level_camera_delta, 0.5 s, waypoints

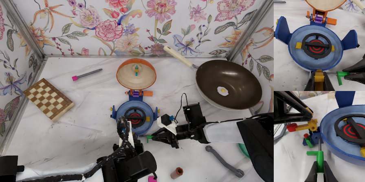R 85 662 236, -92 39 -4, 5 21 98, 12. L -7 612 220, 14 49 86, 98 -21 -3, 15. Camera 696, 1 81 58, 100 -1 0

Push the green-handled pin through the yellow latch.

R500503491498499501488 L500500500500500500485
